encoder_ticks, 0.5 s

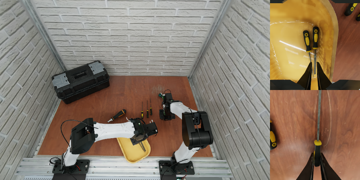R joints 6 96 53 -36 2 6, 313 -281 19, 17 -3 -98, -1 -100 2, 15. L joints -72 120 91 -55 -10 -99, 158 -88 49, 19 -5 -98, 44 -89 13, 13. Camera -112 -55 888, 62 -1 -79, 1 -100 1
2119,3143,2656,1635,2074,2116,15,1223,3410,3084,1422,1930,926,13

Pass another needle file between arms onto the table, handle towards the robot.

2115,3147,2654,1633,2059,2119,0,1225,3422,3078,1438,1910,935,13
